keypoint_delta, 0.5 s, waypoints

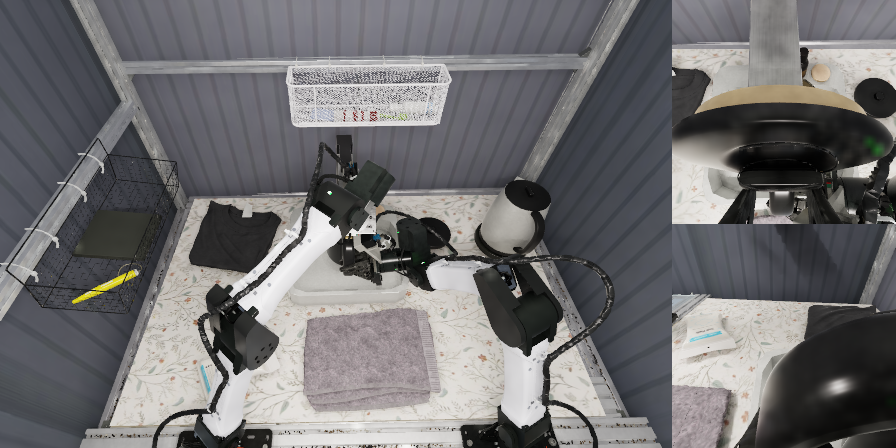R 15 753 495, -98 19 -1, -2 -4 100, 19. L 27 615 533, 0 76 65, 100 0 0, 37. Camera 888, -1 77 64, 100 1 0

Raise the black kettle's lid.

R499524503501498509500502472 L499529516492499504501499501
